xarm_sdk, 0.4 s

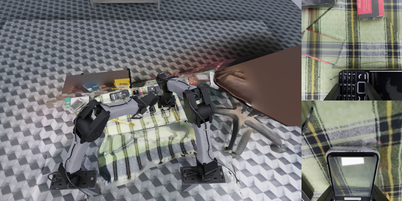R 390 -160 13, 0 0 -100, 1 -100 0, 52. L 366 -1 25, 47 9 -88, 22 -97 2, 39. Camera -160 -34 930, 55 -4 -83, -4 -100 2
right.set_servo_cartesian([390.1, -160.1, 13.4, -179.9, -0.1, 0.8])
right.set_gripper_position(482)
left.set_servo_cartesian([365.8, -0.6, 25.3, 179.0, -28.7, 13.3])
left.set_gripper_position(359)

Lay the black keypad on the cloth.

right.set_servo_cartesian([392.5, -158.6, 26.7, -179.1, -1.6, 0.9])
right.set_gripper_position(649)
left.set_servo_cartesian([369.1, -6.2, 48.1, 176.5, -29.9, 12.5])
left.set_gripper_position(338)
